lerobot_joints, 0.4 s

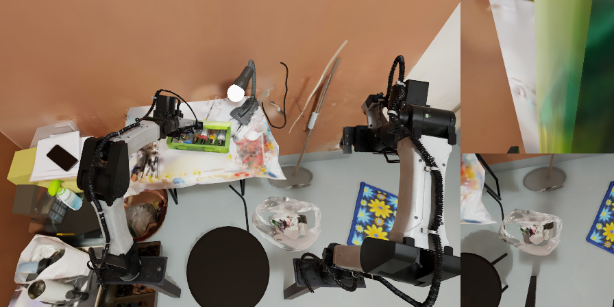R joints -14 76 98 -83 -6 -10, 274 -361 312, 47 -1 -88, -4 -100 -1, 94. L joints -12 115 83 -12 -6 85, 536 216 118, 72 -4 -69, -69 6 -72, 30. Camera -136 -17 855, 57 2 -82, 2 -100 -2
{"right_j1.pos": -13.7, "right_j2.pos": 76.5, "right_j3.pos": 97.7, "right_j4.pos": -83.3, "right_j5.pos": -5.8, "right_j6.pos": -10.2, "right_grip.pos": 100, "left_j1.pos": -12.1, "left_j2.pos": 114.7, "left_j3.pos": 82.8, "left_j4.pos": -12.0, "left_j5.pos": -6.3, "left_j6.pos": 85.4, "left_grip.pos": 32}

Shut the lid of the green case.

{"right_j1.pos": -13.7, "right_j2.pos": 76.5, "right_j3.pos": 97.7, "right_j4.pos": -83.3, "right_j5.pos": -5.8, "right_j6.pos": -10.2, "right_grip.pos": 100, "left_j1.pos": -13.9, "left_j2.pos": 106.7, "left_j3.pos": 56.1, "left_j4.pos": 22.7, "left_j5.pos": -8.1, "left_j6.pos": 85.6, "left_grip.pos": 25}
